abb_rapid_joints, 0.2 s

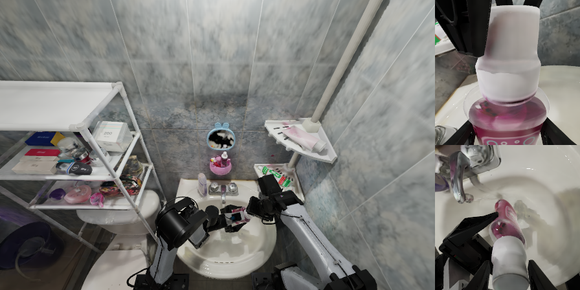R joints 14 68 54 -57 -11 32, 237 -138 145, 27 26 -93, -24 -92 -32, 43. L joints -42 115 26 76 27 27, 253 -105 64, 33 -92 -22, -90 -24 -36, 67. Camera -79 28 867, 71 -2 -71, -1 -100 2
T_ROB_R: MoveAbsJ [14.1,68.0,54.3,-57.4,-10.8,32.0], vmax, fine, tool0;
T_ROB_R: g_MoveTo 42.9;
T_ROB_L: MoveAbsJ [-42.3,115.5,25.7,75.7,27.0,27.4], vmax, fine, tool0;
T_ROB_L: g_MoveTo 67.5;

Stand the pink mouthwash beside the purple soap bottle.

T_ROB_R: MoveAbsJ [13.6,69.1,54.6,-56.7,-12.4,70.8], vmax, fine, tool0;
T_ROB_R: g_MoveTo 39.2;
T_ROB_L: MoveAbsJ [-42.2,115.1,25.6,75.7,26.0,28.0], vmax, fine, tool0;
T_ROB_L: g_MoveTo 27.2;
